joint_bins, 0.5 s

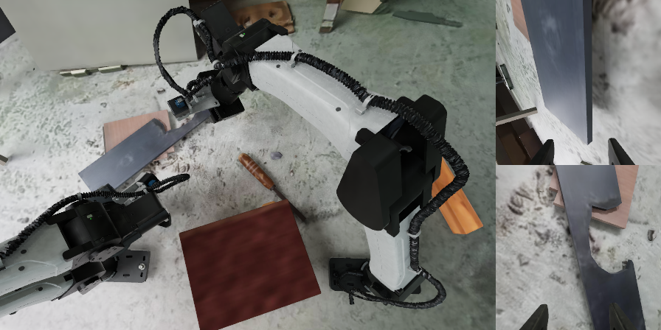R joints 40 131 116 -53 -25 -80, 359 85 113, -2 53 -85, 83 49 29, 49. L joints -52 65 23 -58 -46 -7, 155 310 64, 49 55 -68, -54 -42 -73, 44. Camera 94 -28 597, 27 2 -96, 3 -100 -1

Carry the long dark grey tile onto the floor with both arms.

133 168 187 103 121 102 133 128 128 128 128 128 128 118
